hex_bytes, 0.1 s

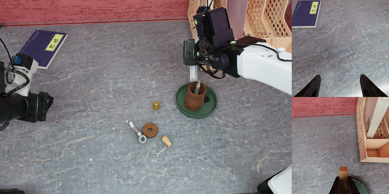R 139 549 537, -13 67 73, 99 7 11, 12. L -275 550 368, 14 72 67, 98 0 -20, 64. Camera 714, 0 83 56, 100 0 0

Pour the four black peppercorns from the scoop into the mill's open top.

7F9804803800800800FFF80080080080080080050E
